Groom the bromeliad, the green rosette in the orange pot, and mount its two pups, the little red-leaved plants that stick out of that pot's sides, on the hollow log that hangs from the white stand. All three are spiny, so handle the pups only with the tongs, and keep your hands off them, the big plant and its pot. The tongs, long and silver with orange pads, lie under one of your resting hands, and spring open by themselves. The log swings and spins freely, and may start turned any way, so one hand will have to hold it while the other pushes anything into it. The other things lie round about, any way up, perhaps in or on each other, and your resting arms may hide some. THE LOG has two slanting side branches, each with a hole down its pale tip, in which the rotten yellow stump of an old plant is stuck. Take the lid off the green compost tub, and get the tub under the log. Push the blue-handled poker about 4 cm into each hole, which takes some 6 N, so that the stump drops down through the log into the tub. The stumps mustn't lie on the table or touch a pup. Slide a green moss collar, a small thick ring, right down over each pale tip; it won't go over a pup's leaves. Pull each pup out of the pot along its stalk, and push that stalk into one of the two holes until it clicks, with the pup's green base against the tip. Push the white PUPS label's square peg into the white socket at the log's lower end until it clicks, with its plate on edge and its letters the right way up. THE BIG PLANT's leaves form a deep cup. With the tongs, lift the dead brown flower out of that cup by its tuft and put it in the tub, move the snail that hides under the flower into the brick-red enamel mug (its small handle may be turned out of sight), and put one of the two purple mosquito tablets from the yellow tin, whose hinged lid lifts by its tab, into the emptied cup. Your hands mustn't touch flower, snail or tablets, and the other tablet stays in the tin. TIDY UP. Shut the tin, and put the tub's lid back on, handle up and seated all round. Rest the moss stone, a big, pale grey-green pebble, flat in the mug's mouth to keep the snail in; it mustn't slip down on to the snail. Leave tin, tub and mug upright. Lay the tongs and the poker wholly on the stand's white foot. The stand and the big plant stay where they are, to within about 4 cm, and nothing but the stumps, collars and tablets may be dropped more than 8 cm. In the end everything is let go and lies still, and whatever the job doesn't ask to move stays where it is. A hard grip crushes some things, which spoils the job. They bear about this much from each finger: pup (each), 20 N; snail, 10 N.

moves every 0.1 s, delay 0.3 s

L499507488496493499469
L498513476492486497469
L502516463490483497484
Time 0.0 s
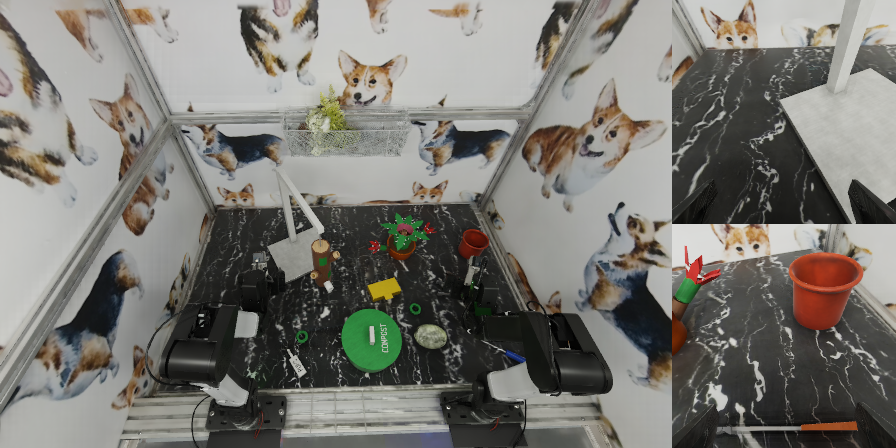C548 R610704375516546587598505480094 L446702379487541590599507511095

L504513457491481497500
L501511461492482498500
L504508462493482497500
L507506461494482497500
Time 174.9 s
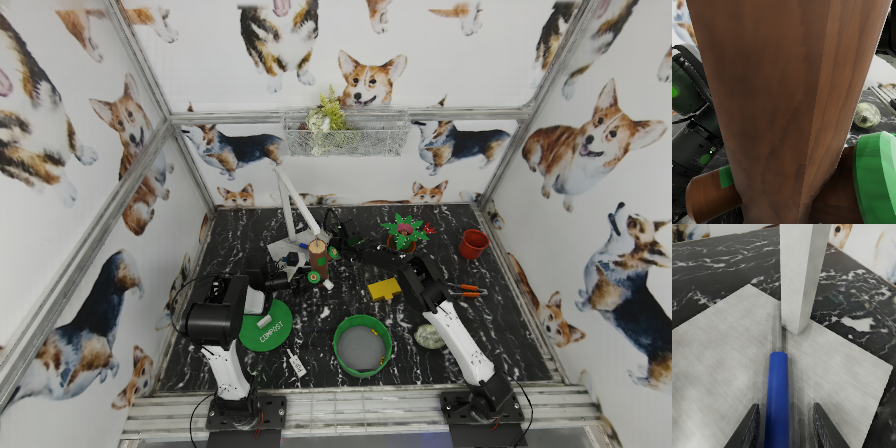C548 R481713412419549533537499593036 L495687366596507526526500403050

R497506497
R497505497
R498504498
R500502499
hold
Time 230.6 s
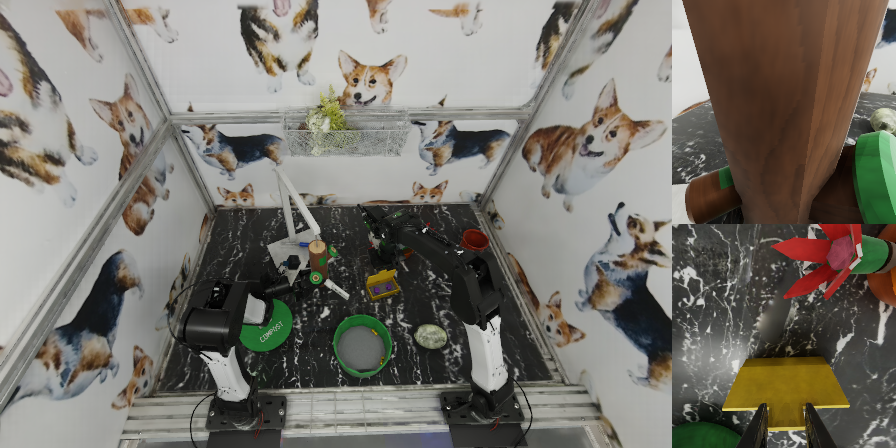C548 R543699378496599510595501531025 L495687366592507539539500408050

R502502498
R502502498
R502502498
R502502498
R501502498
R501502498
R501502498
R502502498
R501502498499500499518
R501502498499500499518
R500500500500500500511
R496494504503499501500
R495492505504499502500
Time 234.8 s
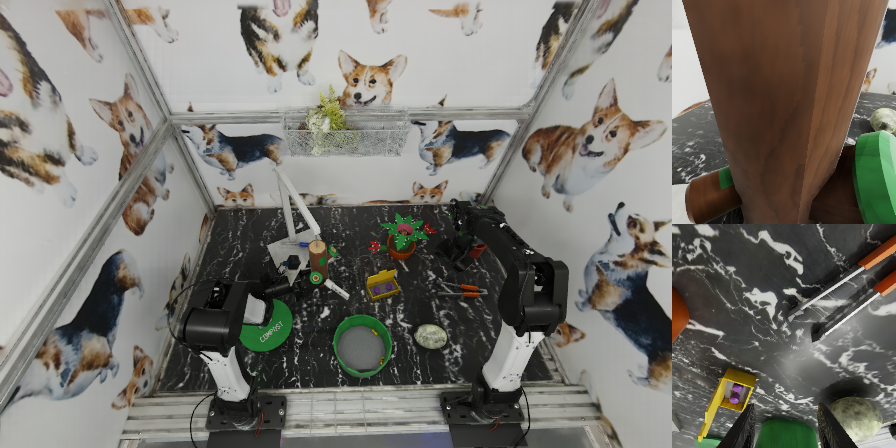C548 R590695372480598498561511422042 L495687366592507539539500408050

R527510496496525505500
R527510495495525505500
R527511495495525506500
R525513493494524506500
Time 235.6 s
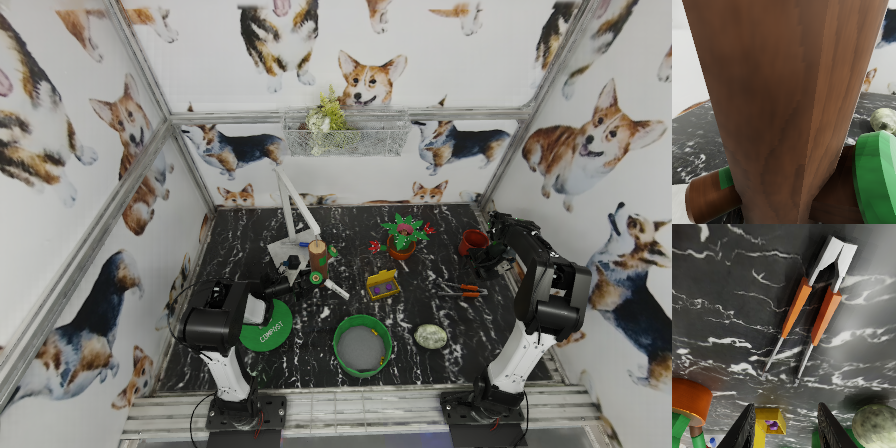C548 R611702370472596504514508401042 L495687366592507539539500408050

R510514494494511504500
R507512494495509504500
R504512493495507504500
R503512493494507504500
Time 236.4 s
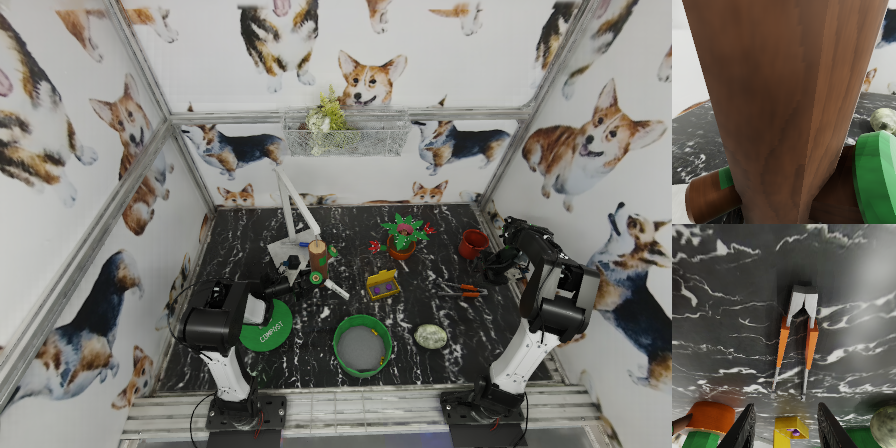C548 R618705369470595507495505400042 L495687366592507539539500408050

R498509494496503503500
R497509494496502503500
R497508494496502503500
R497508494496502503500
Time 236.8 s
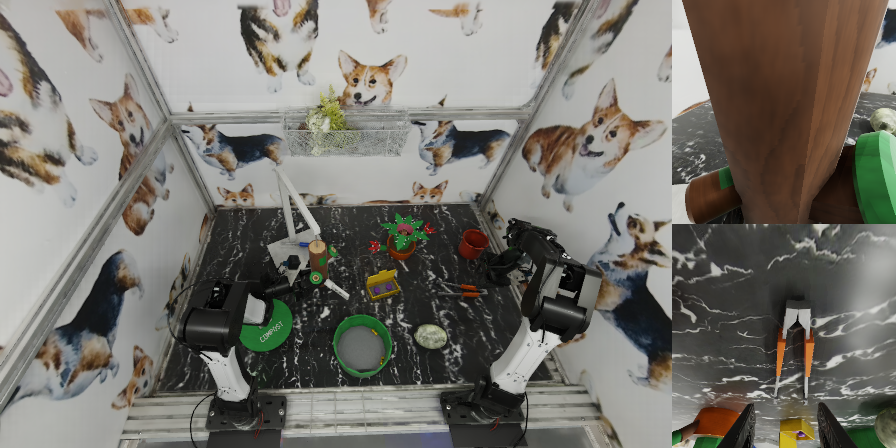C548 R620706369470595507490504401042 L495687366592507539539500408050

R497507494496501502500
R498505495497501502500
R499502497
R499500498
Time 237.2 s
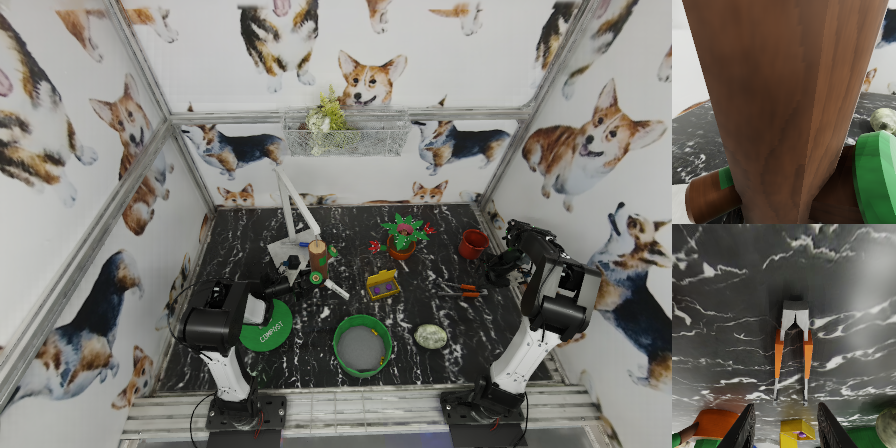C548 R620707369469595506489503401042 L495687366592507539539500408050

R499500498
hold
hold
hold
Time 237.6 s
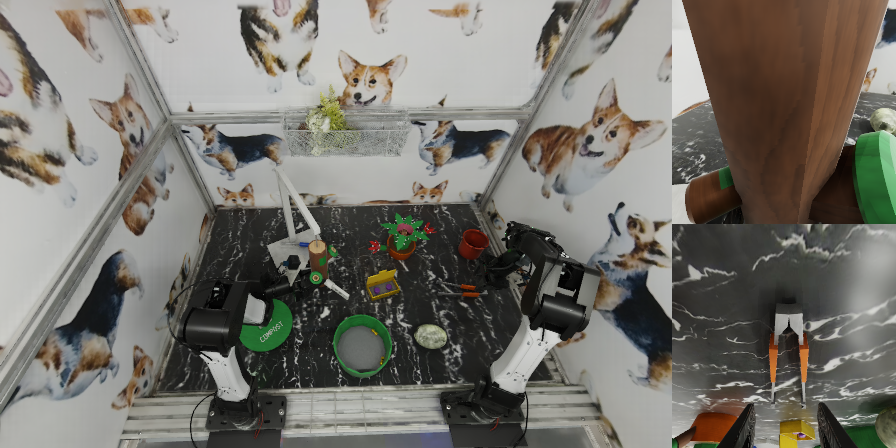C548 R620708368468595505488501401042 L495687366592507539539500408050

hold
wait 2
R499509503501500499511
R498518505502500499511
R499518507503500498506
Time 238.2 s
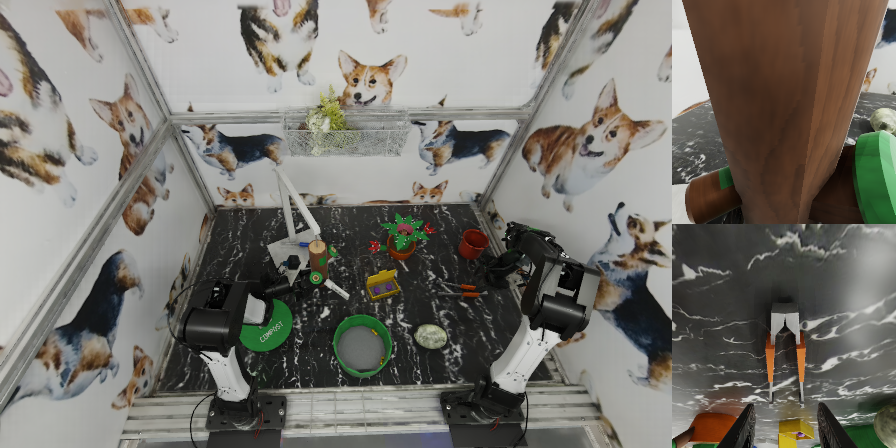C548 R619708368468594504488501401042 L495687366592507539539500408050

R499517508503500498500
R498514508503500498500
R497513507
R497512506
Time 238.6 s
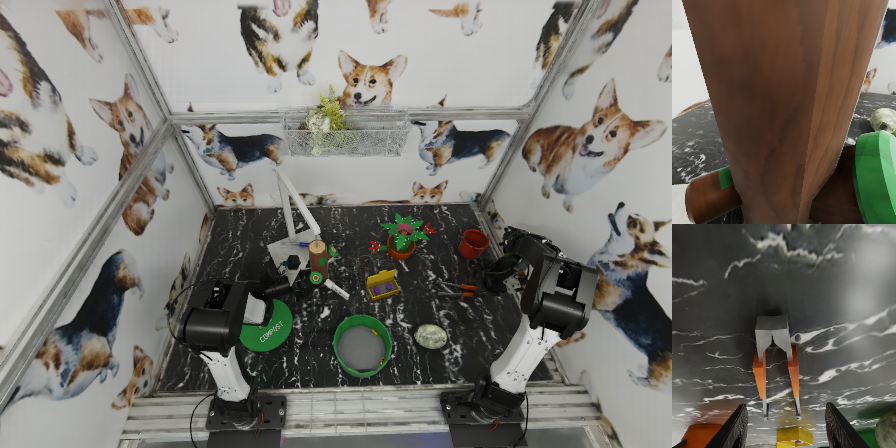C548 R619712366467594503487499401053 L495687366592507539539500408050

R498510506
R498509506502499499500
R497509506
R497510506
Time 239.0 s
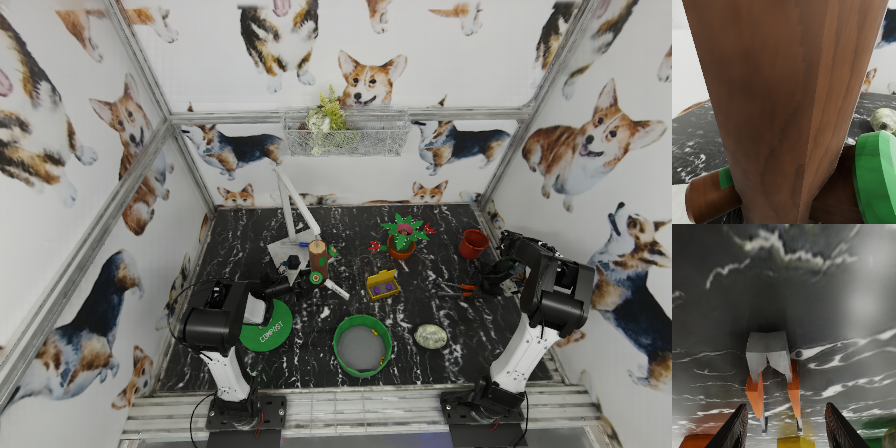C548 R618716366467594503487499401053 L495687366592507539539500408050

R496509506
R497506506
R498503507
R499501506
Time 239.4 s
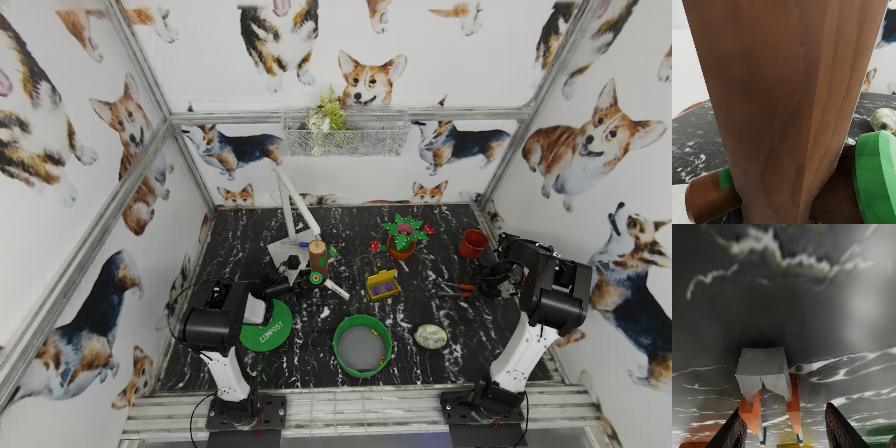C548 R617719366467594503487498401053 L495687366592507539539500408050

R499501506
R499501506
R499501505
R499501505
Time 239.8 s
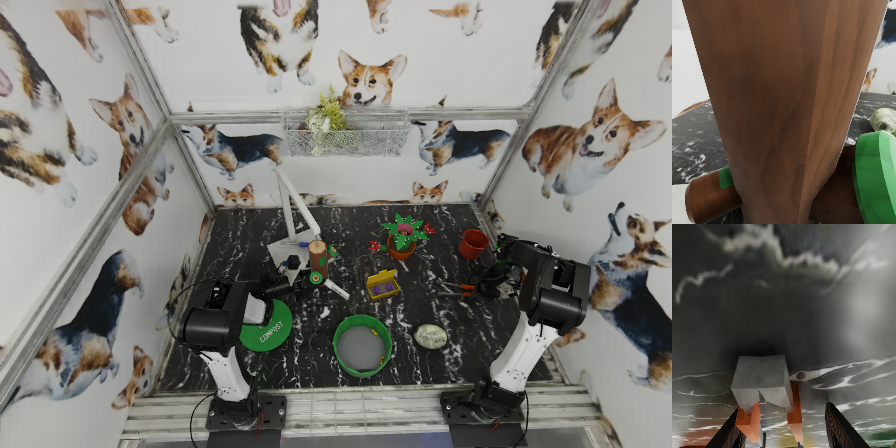C548 R617720366467594503487499401053 L495687366592507539539500408050

R499500503
R500500503
R500500503
R500500502
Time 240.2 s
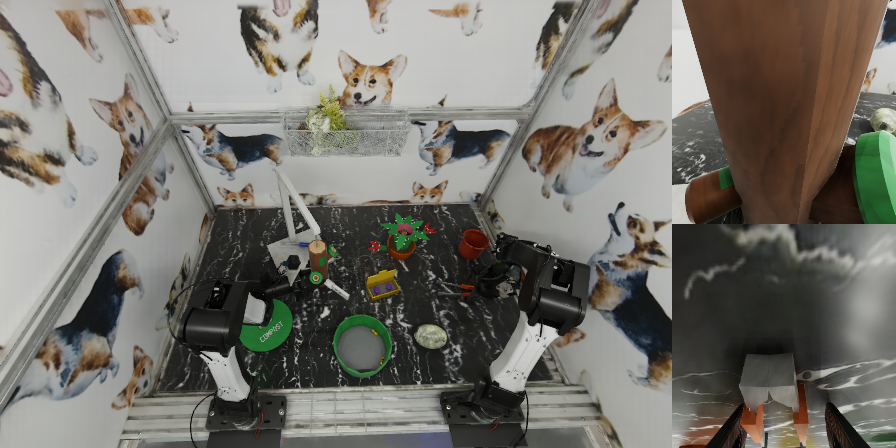C548 R617720367467594504487500401053 L495687366592507539539500408050

hold
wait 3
R500500500499500500475
R501500500499500500475
R501500500500500500486
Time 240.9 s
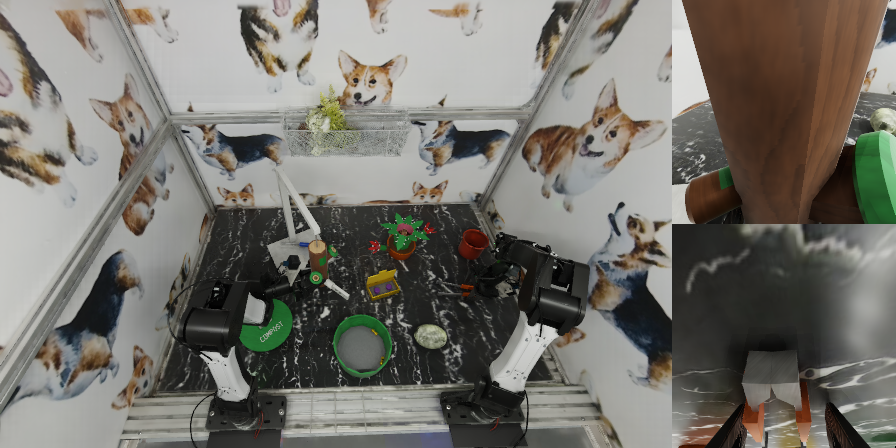C548 R617720367467594504488500401053 L495687366592507539539500408050

R502500501
R502500501
hold
hold
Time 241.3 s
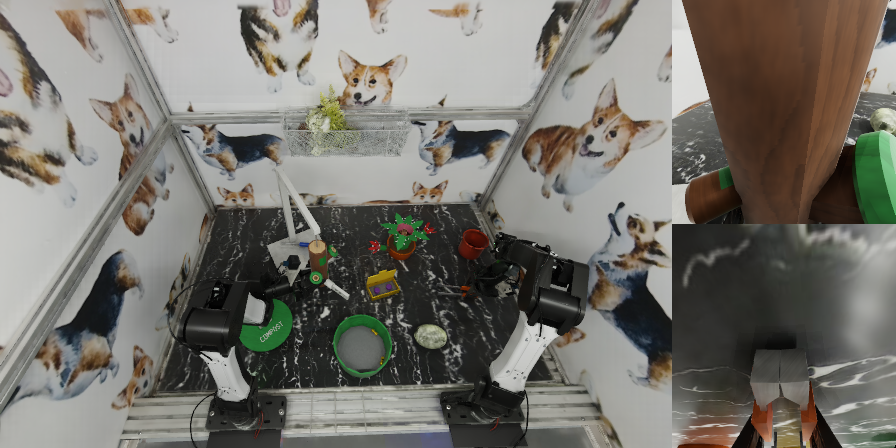C548 R616720367467594504488500401029 L495687366592507539539500408050

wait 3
R501488500500498499500
R501475500500497497500
R499468505505494494500
R496464507509490491500
R488460507512486489500
R485456510515484487500
R484455511517483486500
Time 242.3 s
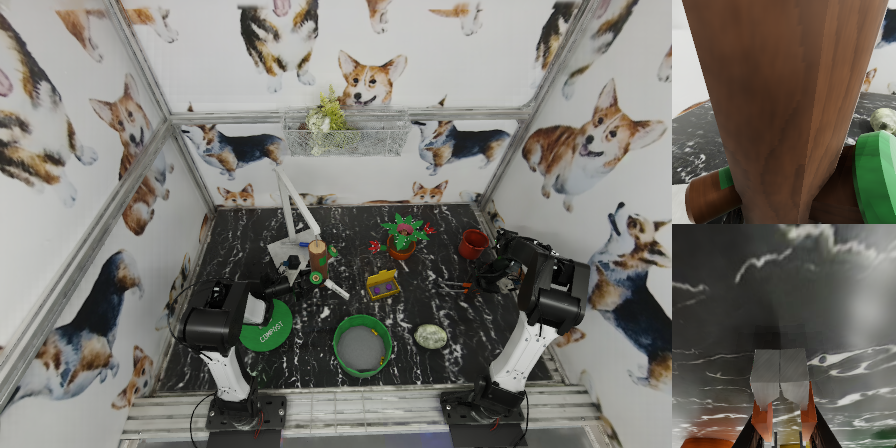C548 R617717369470595505490502401029 L495687366592507539539500408050

R485457511517483485500
R485459511517483484500
R486461510517483484500
R486461511518483484500
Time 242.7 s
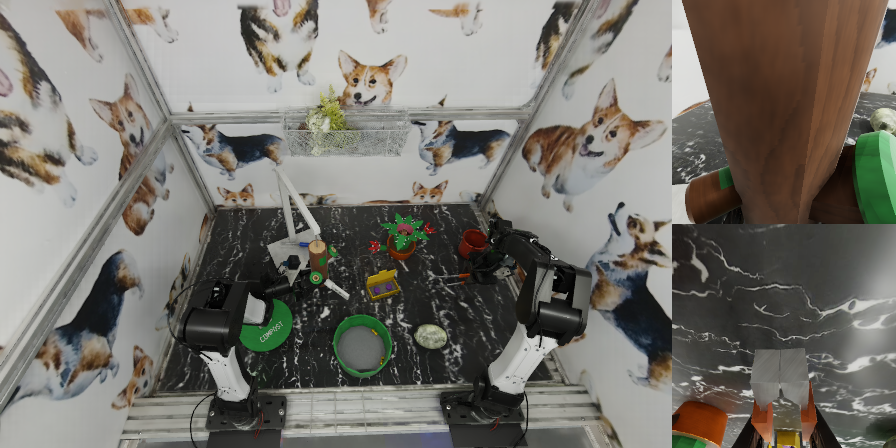C548 R612706373479597514507516401029 L495687366592507539539500408050

R487460512518483484500
R487458514519482484500
R487456515520482484500
R487453516521482484500
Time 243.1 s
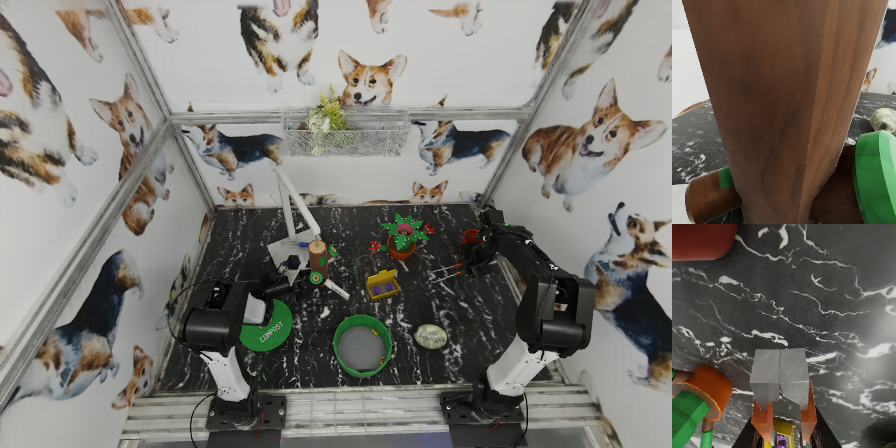C548 R606697377488596526527528408029 L495687366592507539539500408050

R486450518522483484500
R486449519523483484500
R485447520524483484500
R486444521525482484500
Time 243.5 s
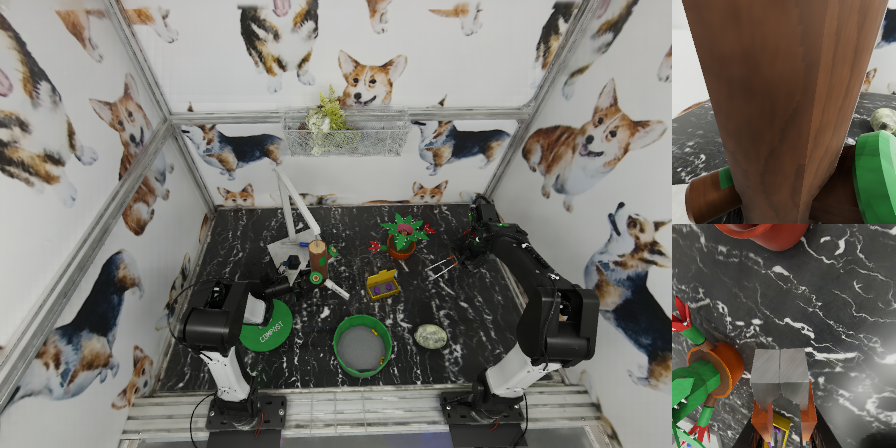C548 R601688381494593537547536419029 L495687366592507539539500408050

R486442521526482484500
R485440521526482484500
R484438521526482485500
R483437521527482485500
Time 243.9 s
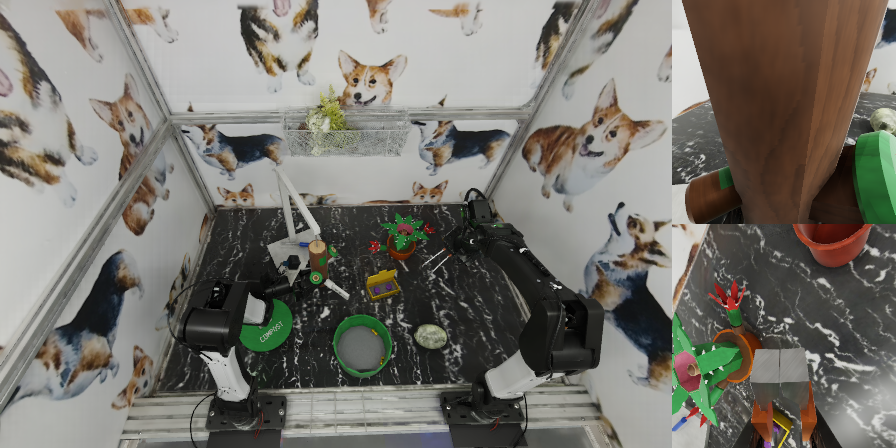C548 R595680384497586550566539436029 L495687366592507539539500408050

R483436521527483486500
R482435520528482486500
R481433519528482486500
R480432519529482486500
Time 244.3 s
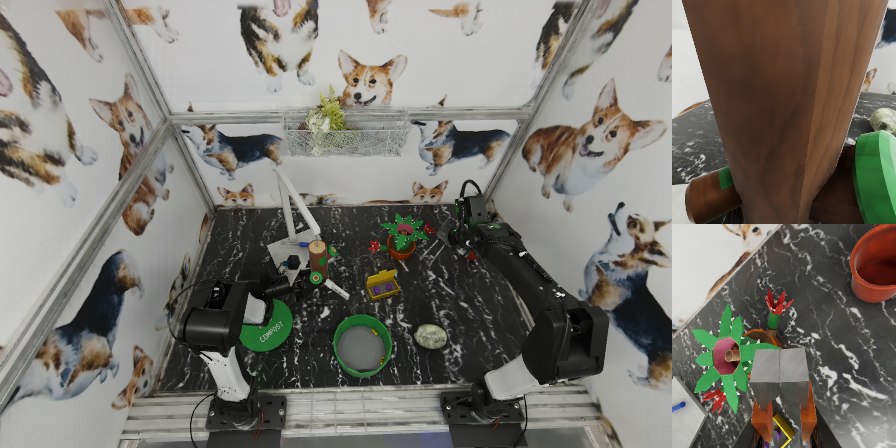C548 R589671389497578563581539456029 L495687366592507539539500408050

R479430519530482487500
R479433518530482487500
R479436517530482487500
R477441516531481488500
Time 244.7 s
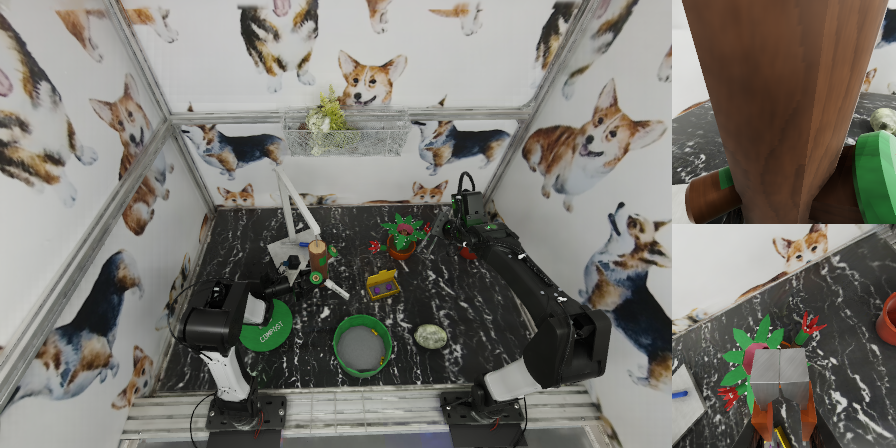C548 R583662394493567573592533478029 L495687366592507539539500408050

R476446515531480488500
R475456512529480488500
R475465510528480488500
R477471508525482490500
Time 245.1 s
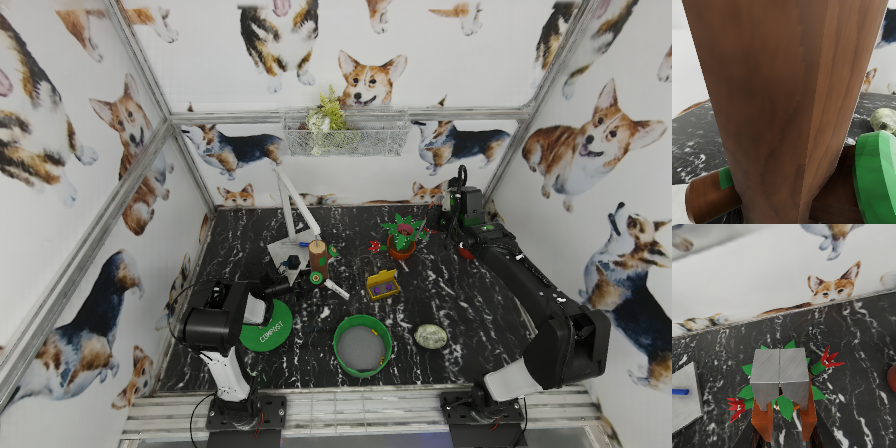C548 R577653400487554583597523501029 L495687366592507539539500408050

R479476507522484492500
R482477506519487494500
R485480506517490496500
R488486504513493498500
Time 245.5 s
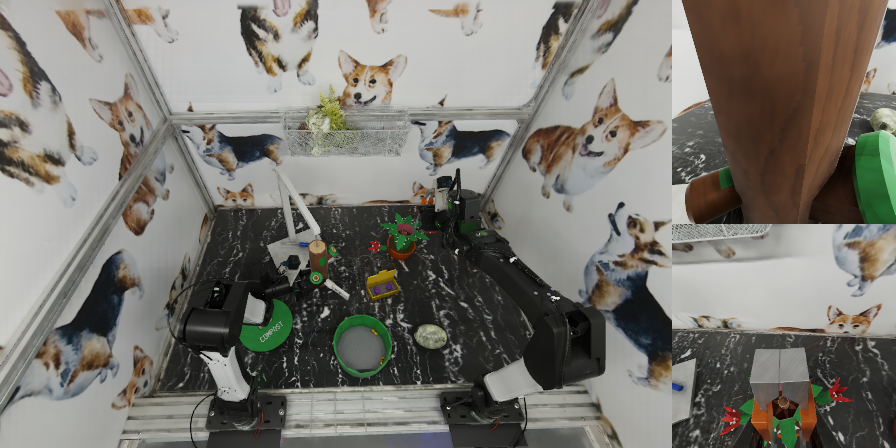C548 R572652403478542588598509520029 L495687366592507539539500408050

R491490501510495499500
R492491500509496500500
R493491499508497501500
R493491499507497501500
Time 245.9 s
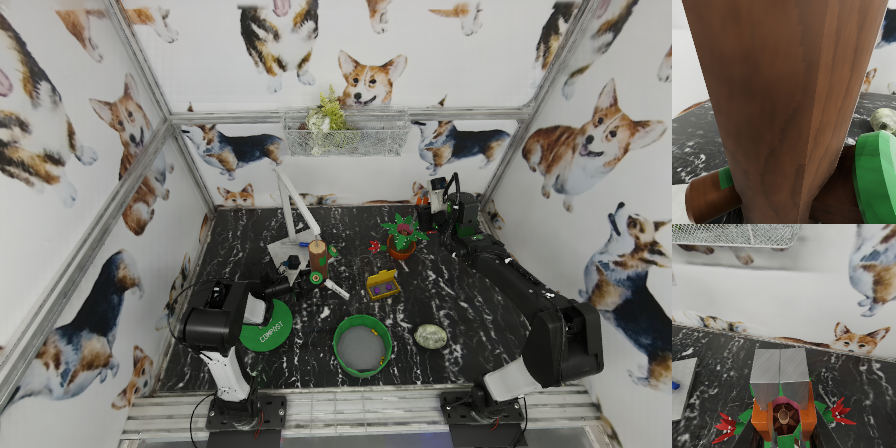C548 R570652405473536589596502528029 L495687366592507539539500408050

R494492499507497501500
R494492499507497502500
R494490499507498502500
R494487499507498502500
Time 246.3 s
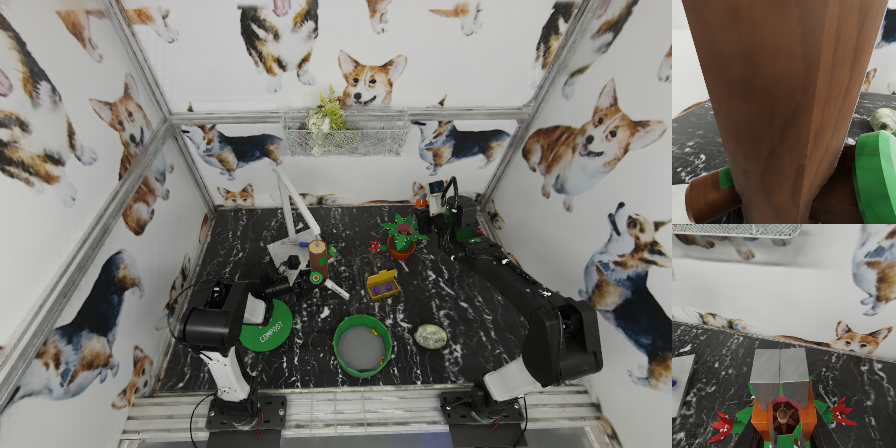C548 R569655405472536589596501529029 L495687366592507539539500408050

R495483500507498502500
R495483499507498502500
R495484499507498502500
R495484499507498502500
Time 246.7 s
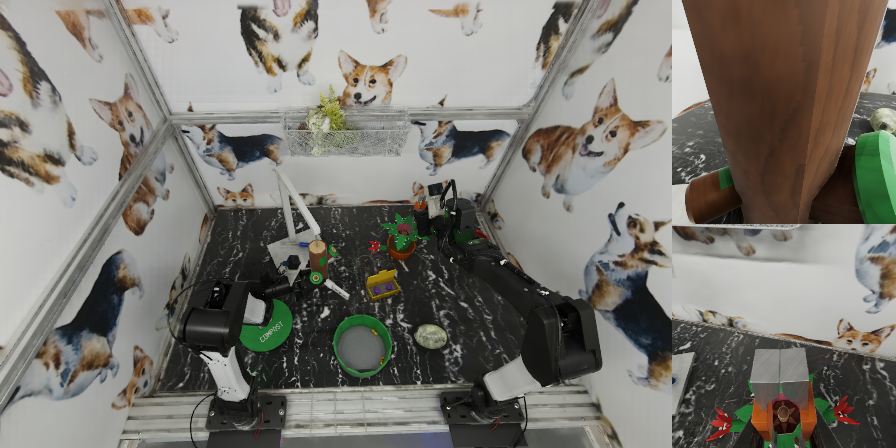C548 R569657405472536589595501530029 L495687366592507539539500408050

R495485499506498502500
R496487498505499501500
R498489498503499501500
R500492498
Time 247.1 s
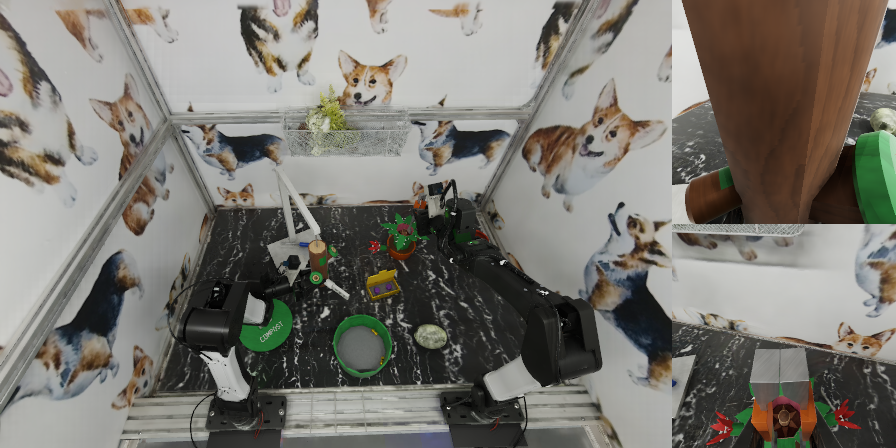C548 R569656405471534590595501530029 L495687366592507539539500408050

R501493497
R501494498
R502496499
hold
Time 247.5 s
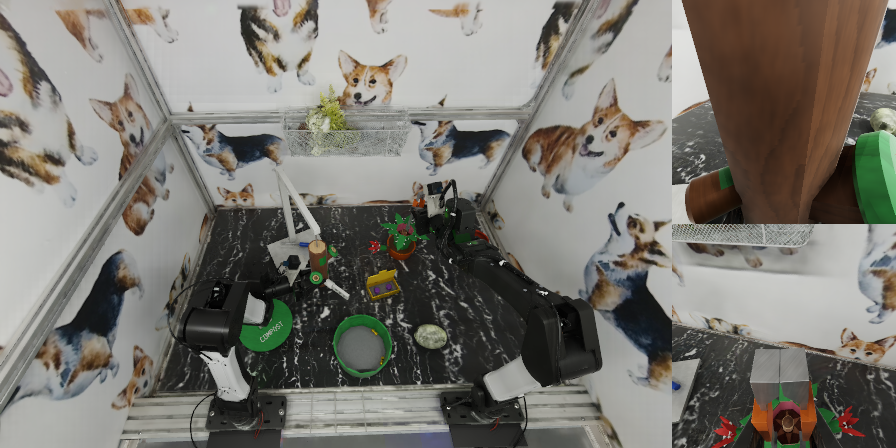C548 R567654405469531590595501532029 L495687366592507539539500408050

hold
hold
hold
hold
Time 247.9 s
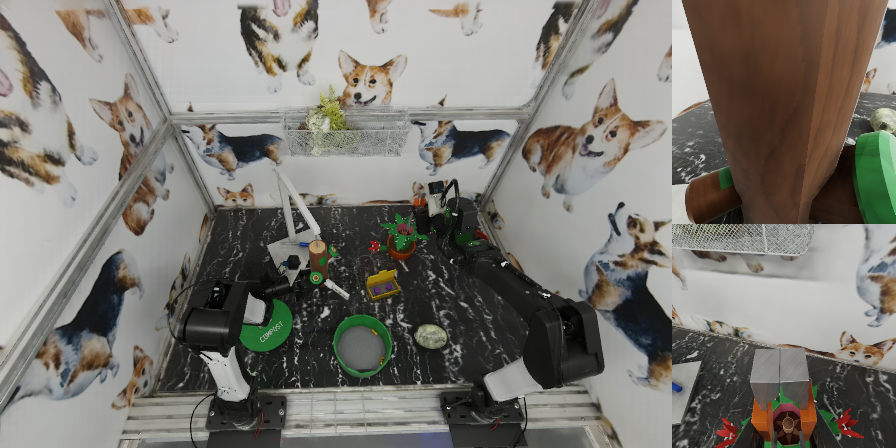C548 R567652404469530590595501532029 L495687366592507539539500408050

R499503509499501499500
R497505517499502499500
R495507524
R493510528
R494510521
R495510515
R496509510500501500500
R496510509
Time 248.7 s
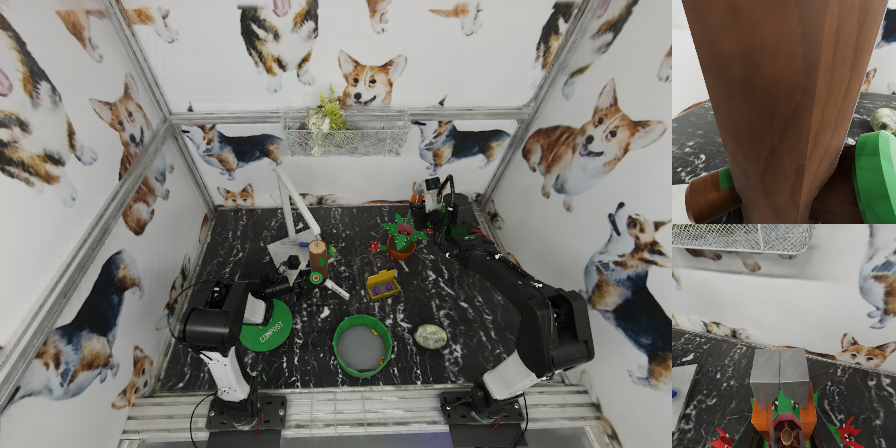C548 R566654410470532590595501531029 L495687366592507539539500408050

R497511509
R497513507
R497515506
R497518505499501499500
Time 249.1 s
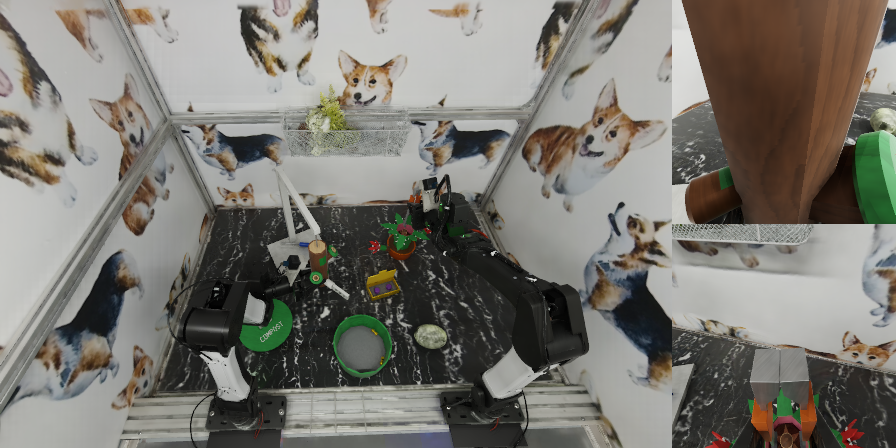C548 R566656411470532590595501531029 L495687366592507539539500408050

R498522504497501499500
R498521504497501499500
R498519504
R498516504
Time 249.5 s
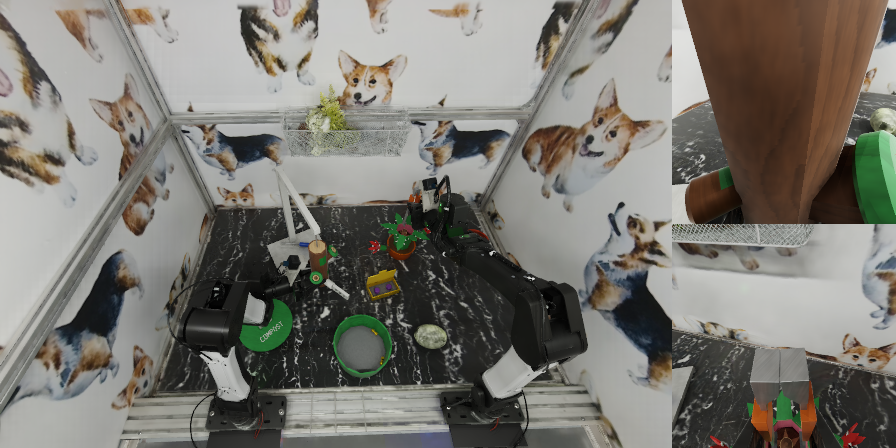C548 R566656412470531590595501531029 L495687366592507539539500408050

R498515504
R498515504
R498515504
R498514503
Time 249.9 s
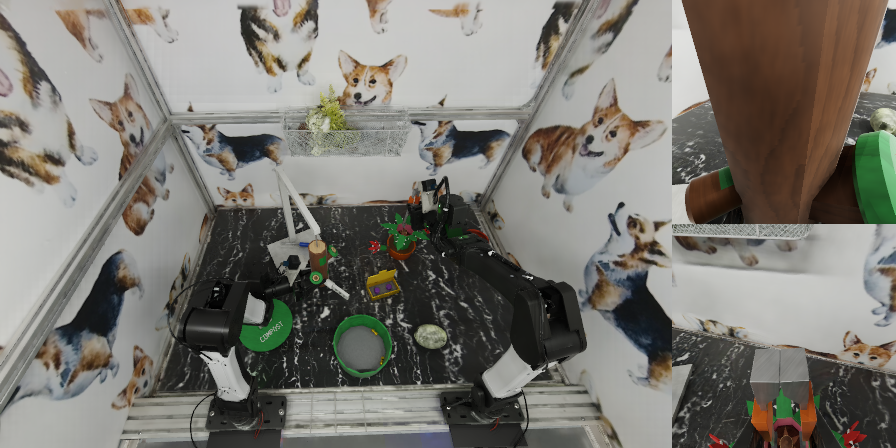C548 R566657412470532590595501531029 L495687366592507539539500408050

R499509501
hold
R500497500
R500497500
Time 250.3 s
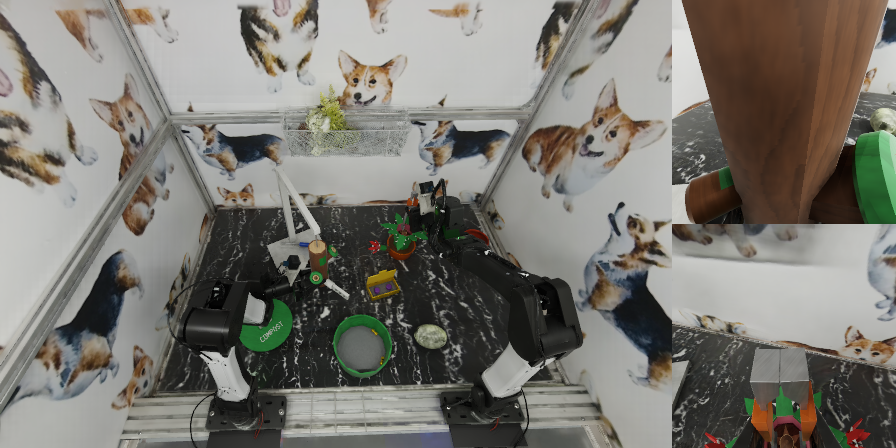C548 R565661413471534589595501531029 L495687366592507539539500408050

hold
hold
R499499501501500500500
R498500502502500501500
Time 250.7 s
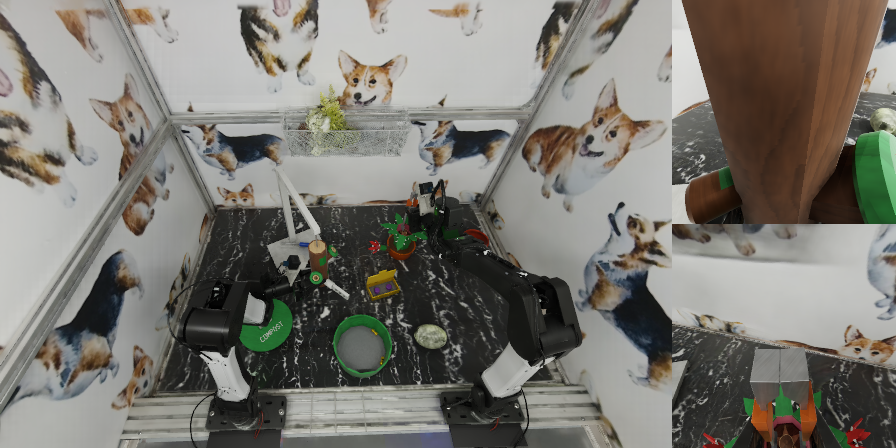C548 R565662413471533590595501530029 L495687366592507539539500408050

R498504501
R499509501
R499512501
R500512501499501500500
R500511500
R500510500499500500500
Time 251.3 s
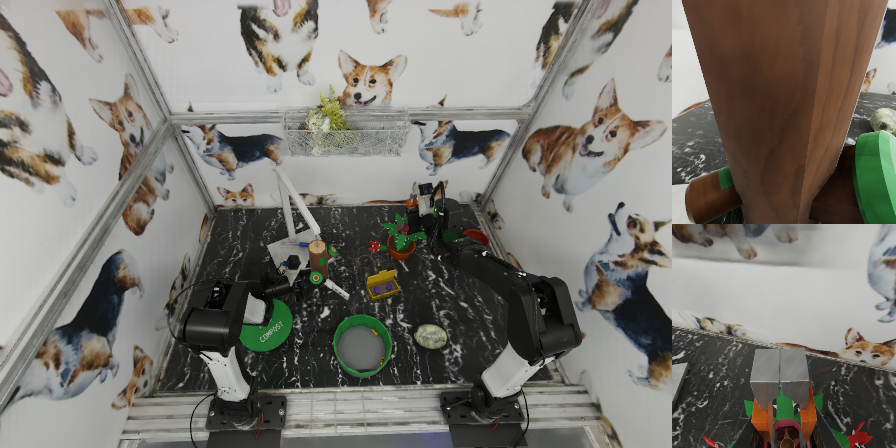C548 R565662413471531590595501531029 L495687366592507539539500408050

R500510500
R500507501
R500506501
R500504501
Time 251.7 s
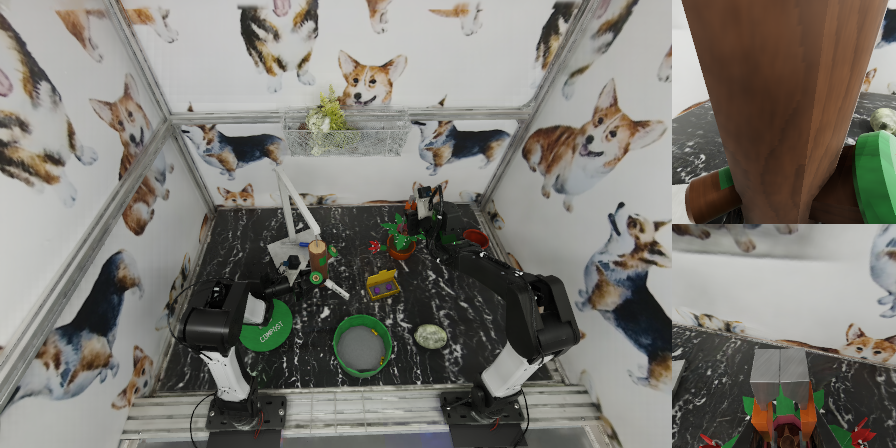C548 R565665413471532590595500530029 L495687366592507539539500408050

R500504501
R500504500
R500504500
R500504500
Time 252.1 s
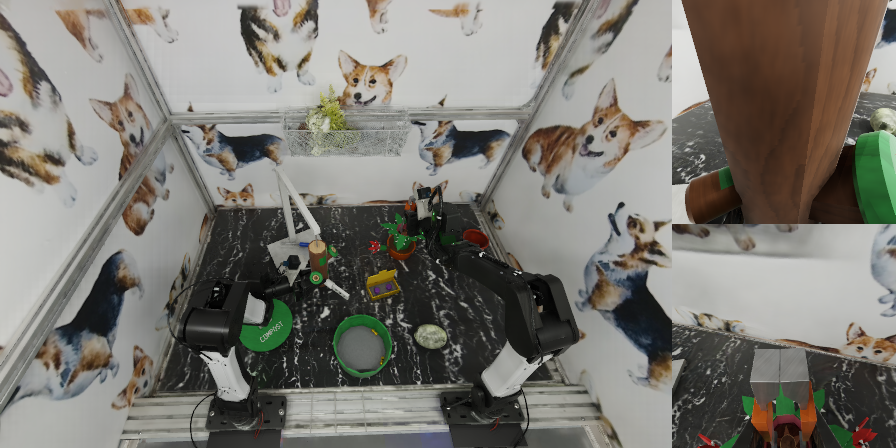C548 R565665413471532590595500530029 L495687366592507539539500408050

R500503500
R500502500
hold
hold
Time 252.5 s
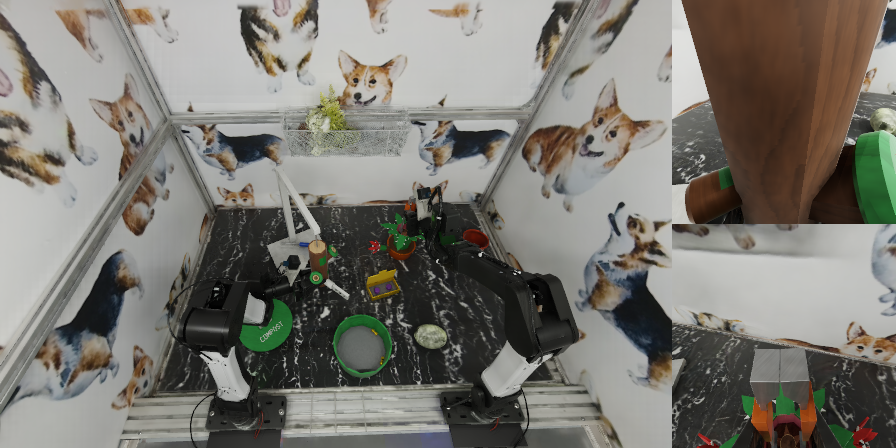C548 R565666413471532590595500530029 L495687366592507539539500408050

hold
R500500500499500500494
R501500500499500500494
hold
hold
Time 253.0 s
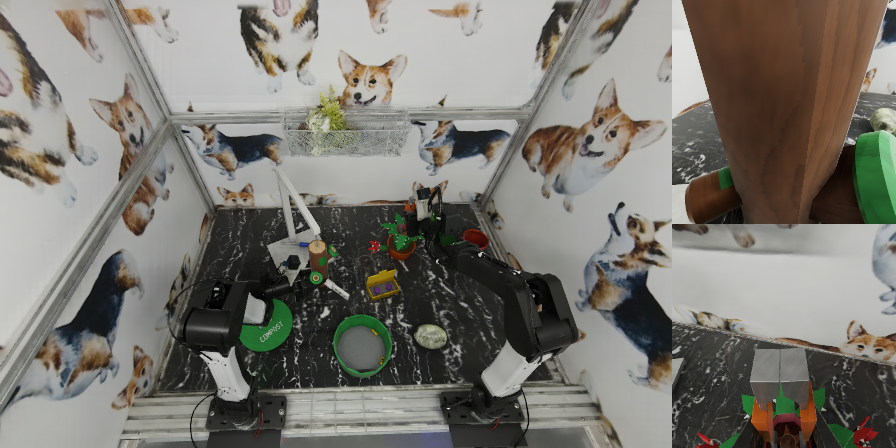C548 R565667413471532590595501530028 L495687366592507539539500408050

hold
hold
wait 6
R500493498498500500500
R500486497497500499500
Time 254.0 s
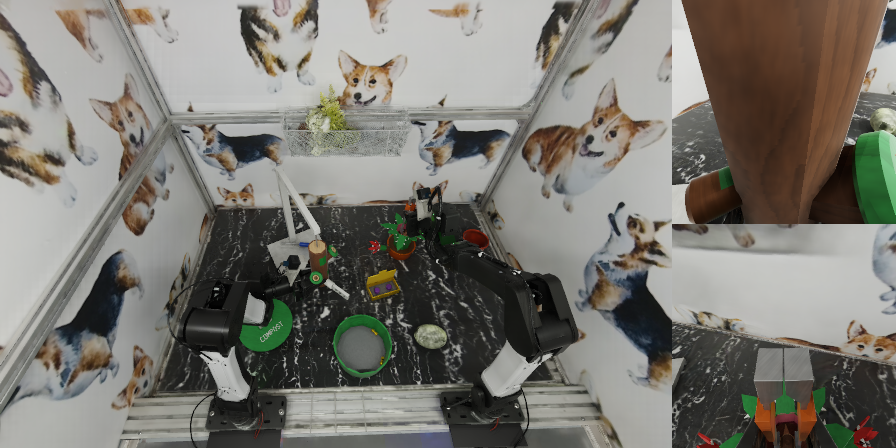C548 R565667413471533590595501530025 L495687366592507539539500408050

R501477496497500499500
R501469496
R501453497503500501500
R500437499508500502500
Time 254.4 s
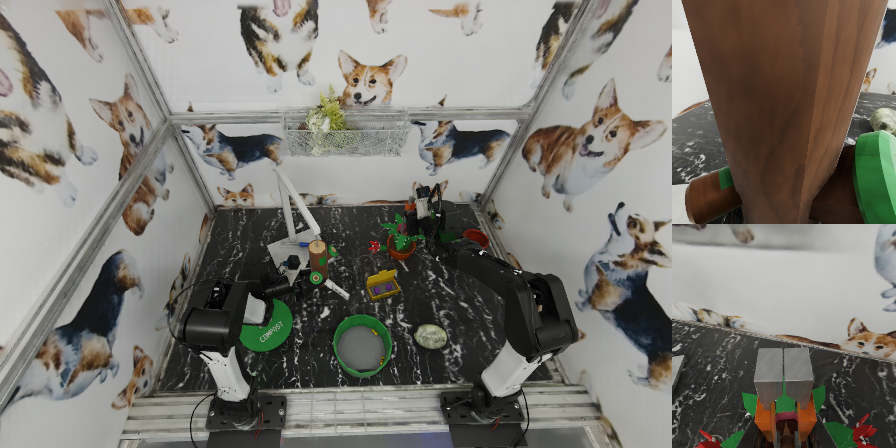C548 R565666413472536589595501530025 L495687366592507539539500408050

R501443499509500502500
R501457497508501502500
R501475495505501501500
R501484496504501501500
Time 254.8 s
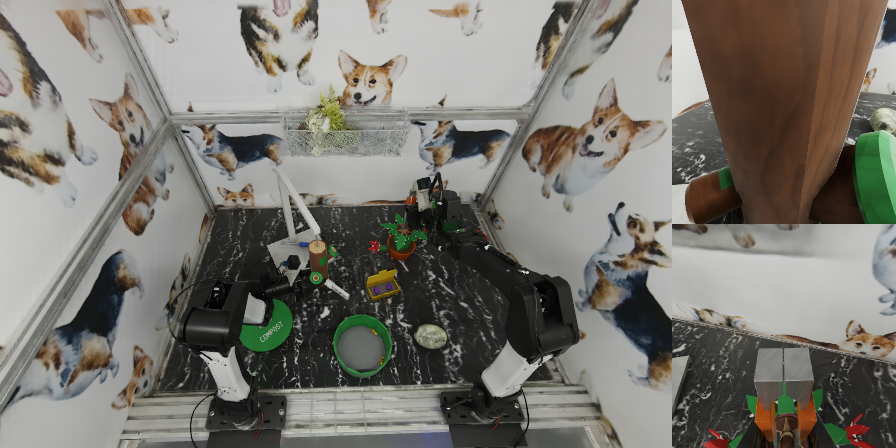C548 R564658414472538588595501530025 L495687366592507539539500408050

R502483497505501501500
R501480498506500501500
R501481498506500501500
R501483499505500501500
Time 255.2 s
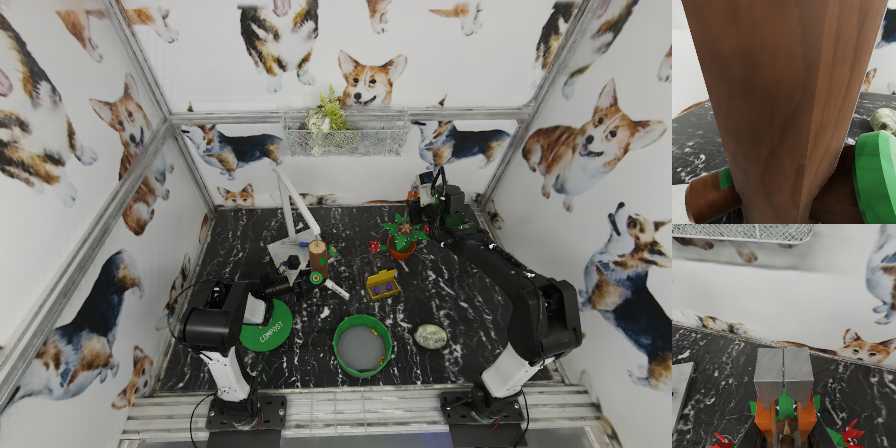C548 R565654413472538588595501530025 L495687366592507539539500408050

R500488501504500501500
R500494502
R500498502
hold
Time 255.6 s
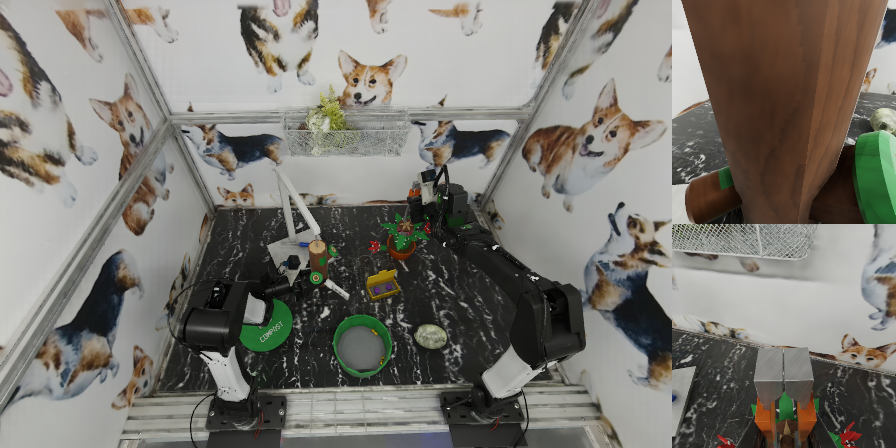C548 R565651412471535589595501530025 L495687366592507539539500408050

hold
hold
hold
R500502500
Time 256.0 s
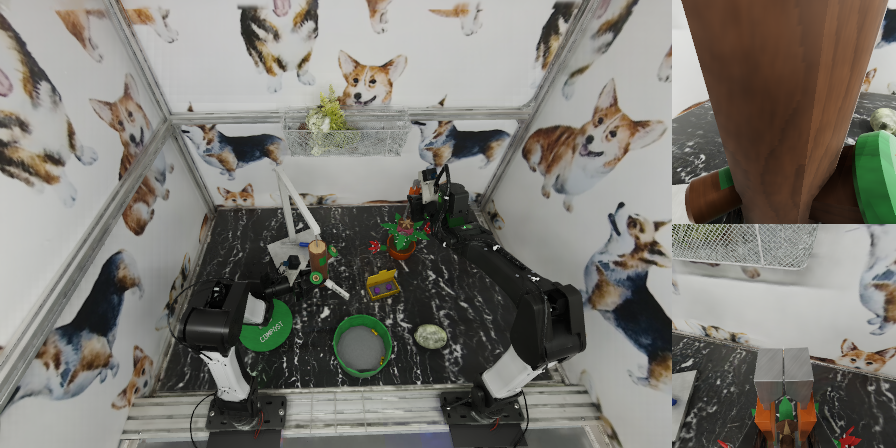C548 R565649413471533590595501530025 L495687366592507539539500408050

R500502500
R500502500
R500502500
R500502500
R496502490498499499500
R492501480495498499500
R487495468496497499500
R482491459496496499500
R483494461496497499500
R485500461496498499500
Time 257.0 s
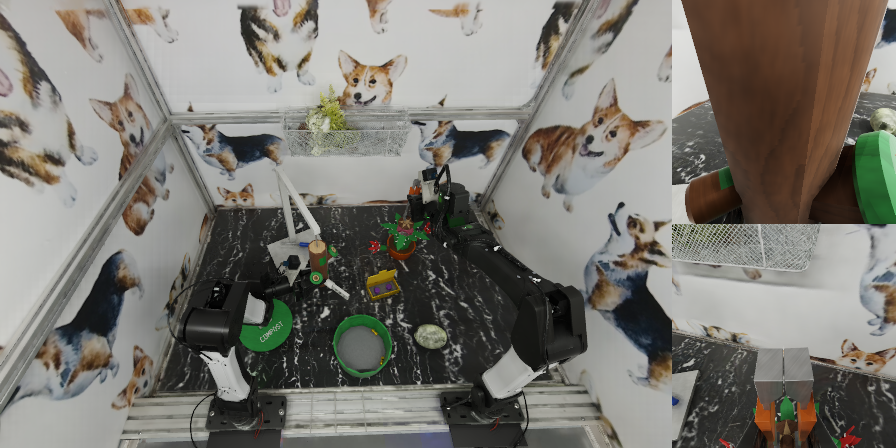C548 R564648411470533590595501531025 L495687366592507539539500408050

R486508461495498498500
R486513461494499498500
R486513460495499498500
R486513458495500499500
